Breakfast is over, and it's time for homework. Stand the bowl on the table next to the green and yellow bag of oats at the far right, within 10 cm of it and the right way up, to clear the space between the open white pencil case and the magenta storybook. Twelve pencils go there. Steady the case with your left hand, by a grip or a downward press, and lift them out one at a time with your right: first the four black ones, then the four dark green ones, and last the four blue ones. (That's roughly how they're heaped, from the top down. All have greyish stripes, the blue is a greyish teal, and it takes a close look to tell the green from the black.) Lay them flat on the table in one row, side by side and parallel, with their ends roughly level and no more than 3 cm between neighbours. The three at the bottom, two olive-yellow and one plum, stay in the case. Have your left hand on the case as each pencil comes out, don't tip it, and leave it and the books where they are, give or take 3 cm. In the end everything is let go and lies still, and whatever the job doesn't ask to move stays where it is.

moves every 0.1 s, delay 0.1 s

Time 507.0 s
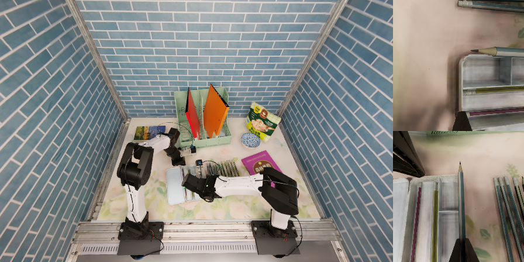C550 R507704342490575565599501515005 L483711364542590492521482404000

R524514503497497500495 L495506498500500504500
R513518500497496500495 L495506498500500504500
R505520499498496501495 L495506498500500504500
R504522498498497501495 L495506498500500504500
R503520498498497501495 L495506498500500504500
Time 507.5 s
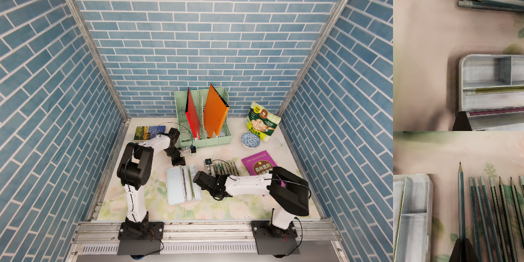C550 R515708344490575565599500516005 L483711364542590492521482404000

R501518498497498501495 L495506498500500504500
R500518497497498500495 L495506498500500504500
R500520496497498499495 L495506498500500504500
R502520495496498498495 L495506498500500504500
R502523494496498498495 L495506498500500504500
